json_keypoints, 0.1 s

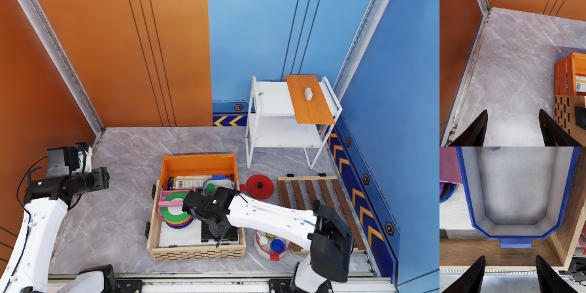R 138 -46 135, 8 2 -100, 3 -100 -1, 64. L 291 356 239, 63 11 -77, 17 -98 1, 65. Camera -140 -52 891, 65 0 -76, -1 -100 -1
{"right": {"points": [127.7, -47.9, 254.3, 136.6, -4.0, 135.4, 139.0, -87.7, 134.2]}, "left": {"points": [215.4, 343.1, 331.1, 298.3, 314.1, 239.0, 283.7, 397.4, 238.5]}}

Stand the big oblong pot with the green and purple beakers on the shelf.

{"right": {"points": [127.6, -48.2, 236.0, 137.8, -4.1, 117.3, 139.7, -87.7, 115.8]}, "left": {"points": [215.5, 343.2, 331.2, 298.2, 314.1, 239.0, 283.7, 397.4, 238.5]}}
